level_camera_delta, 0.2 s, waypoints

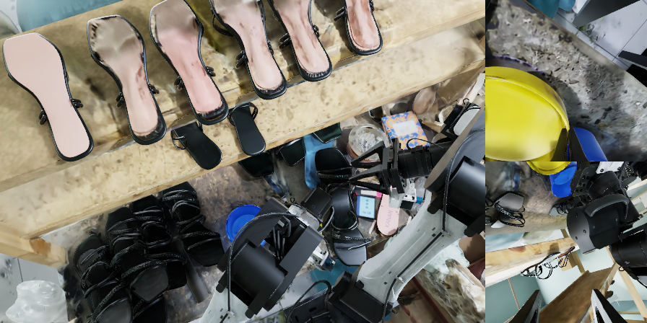R 237 745 284, -85 52 4, -29 -42 -86, 52. L 111 986 174, -1 100 -1, -56 -1 -83, 3. Camera 1056, 0 92 38, 100 0 0

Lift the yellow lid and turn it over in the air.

R499500500501500499499 L502488502500500500497
